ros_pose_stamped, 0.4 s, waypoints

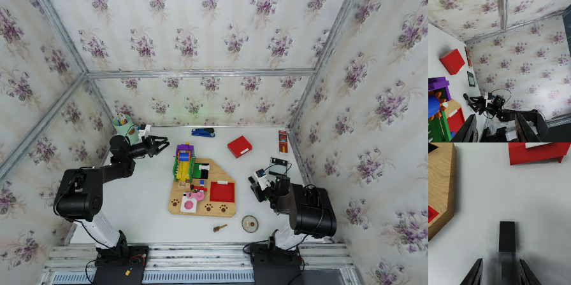R 306 -275 24, 69 39 -61, 49 -87 -1, 38. L 409 154 254, 37 -93 4, -25 -6 97, 42. Camera -127 -60 887, 64 -1 -77, -1 -100 0
right_pose: {position: {x: 0.3062, y: -0.2754, z: 0.0236}, orientation: {x: -0.869, y: -0.222, z: -0.426, w: 0.117}}
right_gripper: {position: 0.0381}
left_pose: {position: {x: 0.4088, y: 0.1537, z: 0.2543}, orientation: {x: 0.693, y: 0.042, z: 0.226, w: 0.683}}
left_gripper: {position: 0.0423}

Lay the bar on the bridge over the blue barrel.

right_pose: {position: {x: 0.3314, y: -0.2708, z: 0.0155}, orientation: {x: -0.868, y: -0.212, z: -0.435, w: 0.109}}
right_gripper: {position: 0.0383}
left_pose: {position: {x: 0.4073, y: 0.1534, z: 0.2573}, orientation: {x: 0.692, y: 0.037, z: 0.229, w: 0.684}}
left_gripper: {position: 0.0419}
